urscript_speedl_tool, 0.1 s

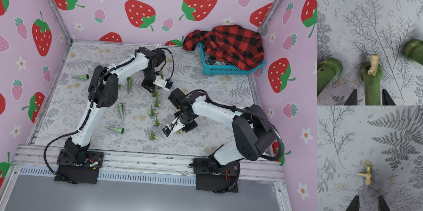R 138 832 349, 0 100 0, -49 0 87, 22. L -13 832 567, 10 99 -5, -32 -1 -95, 30. Camera 876, 2 87 49, 100 -2 0

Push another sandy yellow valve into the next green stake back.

speedl(in_tool([0.000, 0.000, 0.000, 0.00, 0.00, 0.00]), a=5) # right
rq_move(192) # right
speedl(in_tool([0.007, 0.000, -0.039, 0.00, 0.00, 0.00]), a=5) # left
rq_move(175) # left
